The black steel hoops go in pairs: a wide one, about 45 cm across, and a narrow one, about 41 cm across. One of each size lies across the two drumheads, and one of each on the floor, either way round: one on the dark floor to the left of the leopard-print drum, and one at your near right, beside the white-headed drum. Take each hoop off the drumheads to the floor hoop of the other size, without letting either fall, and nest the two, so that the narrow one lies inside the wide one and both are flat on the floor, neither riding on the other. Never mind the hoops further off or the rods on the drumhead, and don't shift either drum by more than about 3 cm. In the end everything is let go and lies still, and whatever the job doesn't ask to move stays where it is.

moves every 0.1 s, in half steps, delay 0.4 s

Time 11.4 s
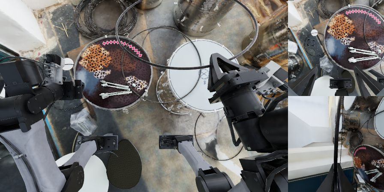C580 R547568286482525595511597477007 L434628282502588548600498498092

R597404510544540512494
R596408506543538511494
R595412504542538509494
R597414500540540508494
R596416496541538505494
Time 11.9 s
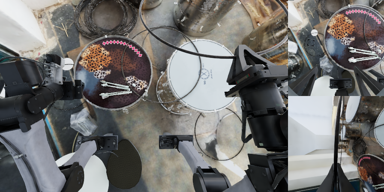C580 R560564288499519598507598481007 L434628282502588548600498498092

R595418494540538503494
R599420489540540503494
R597422486538538502494
R595422484539538499494
R595424477538540497494
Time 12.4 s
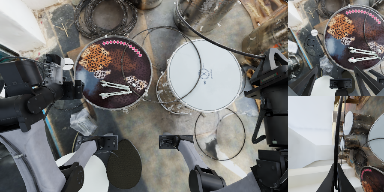C580 R578564286523519596502598480007 L434628282502588548600498498092

R594426473536538496494
R593426468536538496494
R594428463535540494494
R589430459536538491494
R587430456534538489494
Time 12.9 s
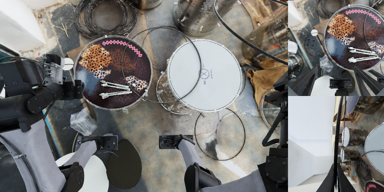C580 R594564280545519587497598480007 L434628282502588548600498498092

R585434450533538488494
R584436448532538486494
R585440447532538486494
R563434464533528483494
R562440467531526482494
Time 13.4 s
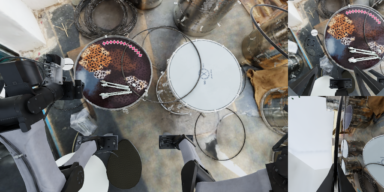C580 R610565270565520574492598480007 L434628282502588548600498498092

R567446466532526479494
R575454460532530479494
R563442461532526476494
R558436460533526471494
R558432460533526468494
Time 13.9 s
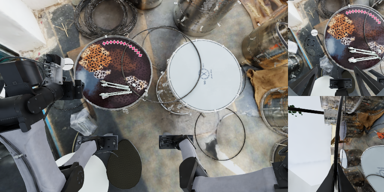C580 R622569260577525559484597480007 L434628282502588548600498498092

R567442456532528466494
R557434463531524467494
R557438463531522467494
R559442462529522466494
R568452460528524467494
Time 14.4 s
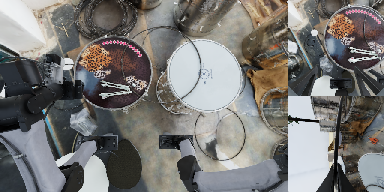C580 R634580253583531547476595479007 L434628282502588548600498498092

R557444466527520465494
R553444468527520465494
R559448466526520464494
R568458460524522465494
R558450464524520465494
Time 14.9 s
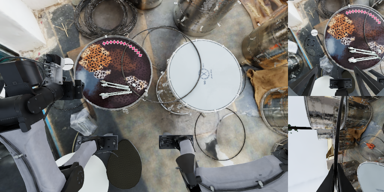C580 R644590246587535536470594481007 L434628282502588548600498498092

R558452467524518465494
R563458468523518463494
R572470462522520466494
R565462467521518467494
R567468470519518469494
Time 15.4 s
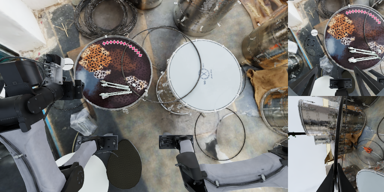C580 R651600240588538528466592483007 L434628282502588548600498498092

R572474469519516469494
R577486463517518470494
R569480466517518470494
R569482469517516470494
R569484469516516468494
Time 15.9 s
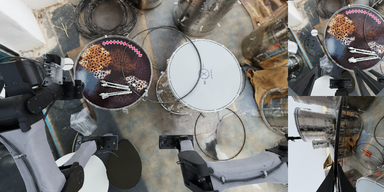C580 R658609234589539521463592485007 L434628282502588548600498498092

R574488463516518468494
R568478465516516468494
R567484466515516469494
R567488466515516469494
R571496465515516469494
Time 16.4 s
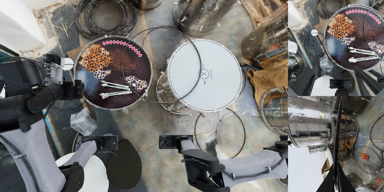C580 R665621229589543515458590487007 L434628282502588548600498498092

R565488467515516469494
R563494468513516471494
R562496467513516471494
R567504463513516471494
R563494464512516469494
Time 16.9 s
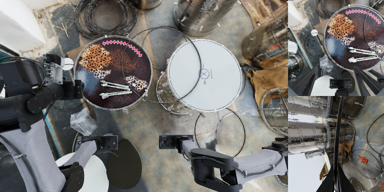C580 R672634224588547510454588489007 L434628282502588548600498498092

R559500466511516472494
R559502469511514472494
R562510467511514472494
R558502467511514472494
R553508468510514473494
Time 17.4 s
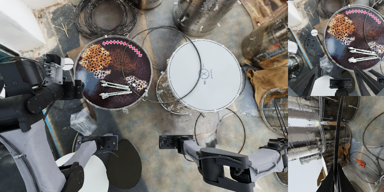C580 R677647220585552507449586491007 L434628282502588548600498498092

R553512471509514476494
R556522471509514476494
R551510472509514476494
R538518474508512474494
R531522477509512471494
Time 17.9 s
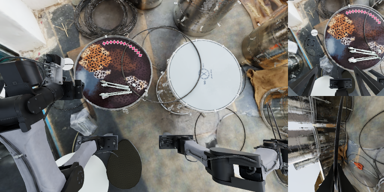C580 R681660216583555504445583492007 L434628282502588548600498498092

R527532480509512471494
R530516480509512471494
R513510481509512471494
R499504481509512468494
R490506480509512468494
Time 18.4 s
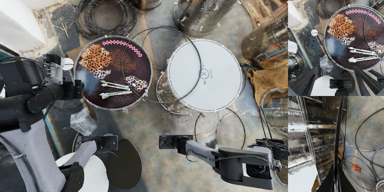C580 R682674215581559503441581493007 L434628282502588548600498498092

R496494481509510468494
R500484483508510467508
R505474484508510464500
R507470485508510464500
R501476484507510470500
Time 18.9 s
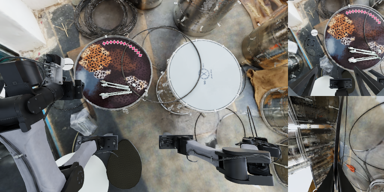C580 R676689214578562502438578493007 L434628282502588548600498498092

R499480486508510474500
R499482486509510476500
R499484486509510478500
R499484486510510480500
R498486484509510481500
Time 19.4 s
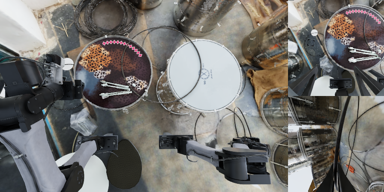C580 R671692214582557502443582494008 L434628282502588548600498498092

R497488485510510483500
R499488486510508483500
R502486486508508484500
R505486486508508484500
R505486486509508486500
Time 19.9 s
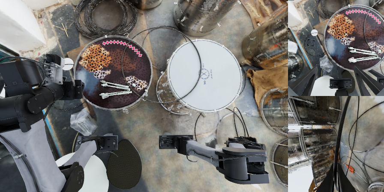C580 R669693214583555502445583494008 L434628282502588548600498498092

R505484486509508486500
R506484488509508486500
R506484488509508486500
R506484488509508486500
R506484488509508486500
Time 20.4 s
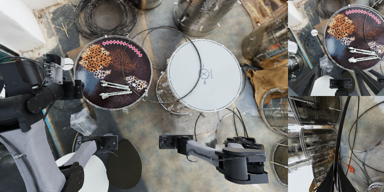C580 R668693214584555502446584494008 L434628282502588548600498498092

R506484488509508486500
R506484488509508486500
R507484490508508487500
R512482493507506485500
R512480496503504488500
R513480498503504488500
R512482496502504489500
R512482496502504489500
R490502497502502496500
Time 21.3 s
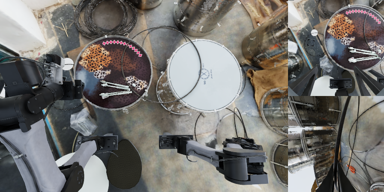C580 R667694212584553502447584497008 L434628282502588548600498498092

R468524497502502503500
R454538499502502509500
R442552498501500519500
R431564501501500529500
R421576501502498536500
R432566503501498532500
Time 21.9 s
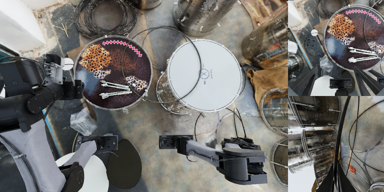C580 R665695212585553501447585498008 L434628282502588548600498498092

R425572503500496540500
R418574503500494547500
R420568502499494546500
R412574502497494550500
R408578503498492551500
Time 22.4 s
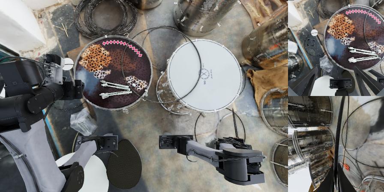C580 R656703212579561502439579499007 L434628282502588548600498498092

R415570503497492547500
R410578502497492550500
R402590502496492555500
R402590502497494557500
R401600501498494554500
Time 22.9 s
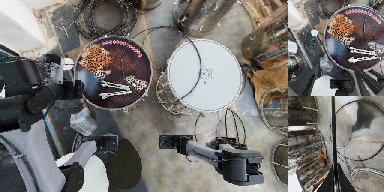C580 R647712211565576503424565497007 L434628282502588548600498498092

R406600497498494548500
R408604496496494545500
R424580499497494537500
R437576499499494528500
R440582497498494524500
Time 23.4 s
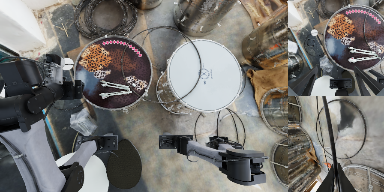C580 R636724211548588503412548495008 L434628282502588548600498498092

R436598495497492527500
R448576496498494521500
R459572498498494521500
R466578501498494524500
R466590501496494528500
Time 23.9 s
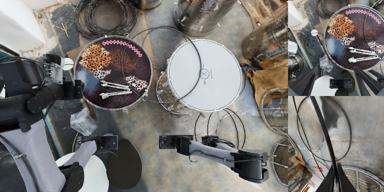C580 R627739211533594504406533493008 L434628282502588548600498498092

R463588500497494532500
R460584500494496536500
R459576498496496538500
R450570500494496539500
R446558500494496539500
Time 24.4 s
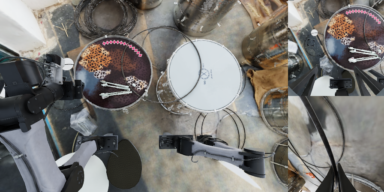C580 R624754210525597504404525492009 L434628282502588548600498498092

R444550502493496538500
R451542501492496533500
R457538502493496530500
R460538502495496526500
R460538502495498524500
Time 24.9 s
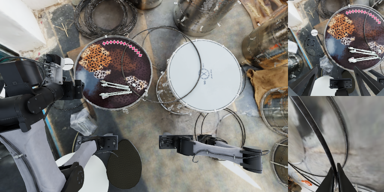C580 R629765209519598504402520492008 L434628282502588548600498498092

R454532502494498522500
R461530501494498519500
R466528501495498516500
R470530500495498516500
R468524501495498516500
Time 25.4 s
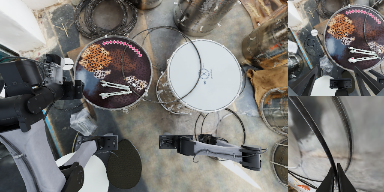C580 R632770209516599503402517491008 L434628282502588548600498498092

R474522502495498514500
R478522501494498512500
R483526500494498509500
R483522500494498509500
R483516500494498509500
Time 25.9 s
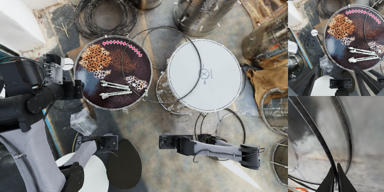C580 R631772209515599503402515491008 L434628282502588548600498498092

R484512502494498509500
R483512500494498509500
R483512500494498509500
R484512502494498509500
R483512500494498509500
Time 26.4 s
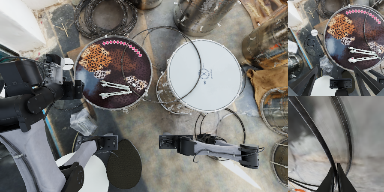C580 R631774209514599503401514491008 L434628282502588548600498498092

R483512500494498509500
R484512502494498509500
R484512502494498509500
R483512500494498509500
R486512501494498509500
R484512502494498509500
R483512500494498509514 L500500500500500500460
R483512500494498509512 L500500500500500500460
R481512501494498509507 L500500500500500500470
R481512501494498509500 L500500500500500500491
R481512501494498509500 L500500500500500500495
R481512501494498509500
R480512503496498508500
R481512501496498508500
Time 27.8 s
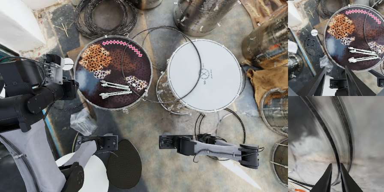C580 R632774209514599503402515491020 L434628282502588548600498498047

R481480501496500508500 L522508496499514506500
R482450499496500508500 L544516492501526512500
R470444500497500512500 L544518492501528512500
R473438500497500512500 L549514489505534516500
R466448501498500514500 L553510491510538520500
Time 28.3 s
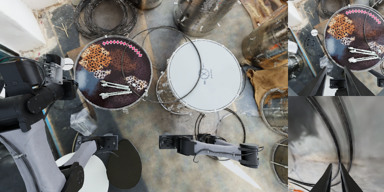C580 R632774209515599502402516490020 L434628282502588548600498498045

R457452502497500517500 L566516489509546523500
R458450501499500516500 L567518490508548524500
R461448501499500513500 L562518494508548524500
R462450503498500511500 L562520494509546523500
R470450503500500507500 L562520494511546524500
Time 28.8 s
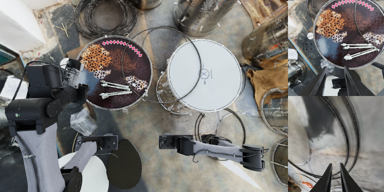C580 R637764209522598501403522490020 L446633280507589545597504476045

R474452505501500504500 L564518493511548524500
R475452506501500504500 L564516495512548523500
R475452506502500503500 L564520495511546522500
R478452507502500503500 L564524495509546523500
R476454508504500505500 L565524497509546523500
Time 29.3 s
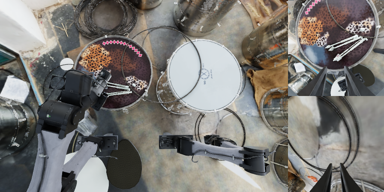C580 R639753209527596501404527490020 L462639277511590542582516445045

R473454507503500508500 L566528499508548524500
R470456507504500509500 L567534500506548525500
R467458509504500509500 L569536499506548525500
R463462510504500512500 L569534499506548525500
R462466508504500512500 L570534498507548522500
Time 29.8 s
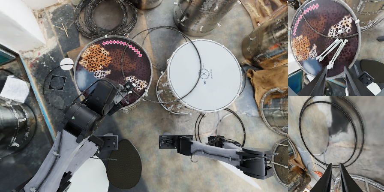C580 R643742209536593501407536489020 L476644273514590541557527422045

R462468508505500514500 L570534498507548522500
R460472510505500514500 L570534498507550522500
R458474511505500514500 L572534497508550524500
R457478509503500515500 L569530499507548522500
R457486509505502516500 L563522501507542520500
